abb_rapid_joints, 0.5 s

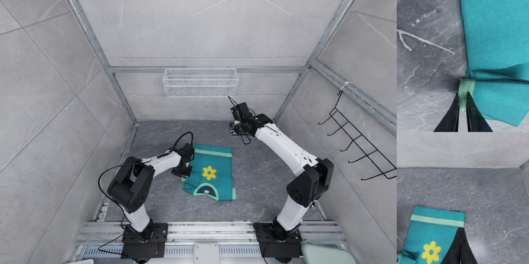R joints 26 106 103 -54 17 21, 444 -146 228, 59 -4 -80, -2 -100 3, 0. L joints -31 103 61 -46 0 -15, 270 147 21, 3 -3 -100, -26 -96 2, 11. Camera -47 64 799, 64 0 -77, 0 -100 0
T_ROB_R: MoveAbsJ [26.2,106.1,103.5,-54.2,17.1,20.9], vmax, fine, tool0;
T_ROB_R: g_MoveTo 0.0;
T_ROB_L: MoveAbsJ [-31.3,103.1,61.2,-45.8,0.2,-14.6], vmax, fine, tool0;
T_ROB_L: g_MoveTo 11.4;

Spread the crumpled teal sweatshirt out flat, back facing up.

T_ROB_L: MoveAbsJ [-31.4,100.3,67.7,-56.8,-0.2,-15.3], vmax, fine, tool0;
T_ROB_L: g_MoveTo 0.0;
